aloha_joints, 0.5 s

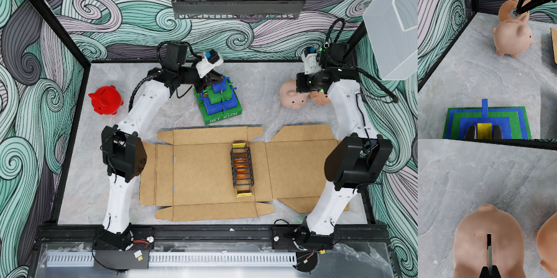R joints -4 124 110 -46 -5 -10, 541 -335 144, 51 5 -86, 10 -99 0, 1. L joints -20 139 128 -30 44 30, 535 -22 183, 27 -84 -47, -95 -31 2, 12. Camera 39 10 893, 35 0 -94, 0 -100 0
[-0.354, 2.432, 2.238, -0.519, 0.760, 0.522, 0.12, -0.078, 2.164, 1.928, -0.810, -0.094, -0.170, 0.01]

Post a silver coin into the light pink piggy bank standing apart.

[-0.354, 2.432, 2.238, -0.519, 0.760, 0.522, 0.00, -0.075, 2.164, 1.903, -0.786, -0.089, -0.161, 0.00]
